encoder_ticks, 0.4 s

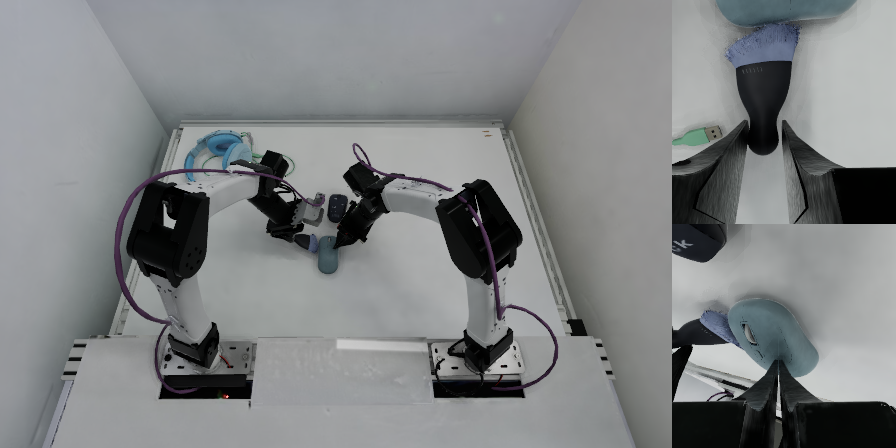R joints 33 118 77 -34 -21 67, 285 9 43, -1 44 -90, -49 -79 -38, 0. L joints -21 110 73 -49 32 78, 307 129 49, -14 -52 -85, -98 18 5, 25. Camera -110 13 856, 49 0 -87, 0 -100 0
2429,3391,2927,1667,1804,2812,0,1814,3303,2875,1492,2410,2939,25

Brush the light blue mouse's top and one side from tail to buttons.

2437,3412,2913,1654,1850,2810,0,1824,3371,2965,1462,2456,2951,0
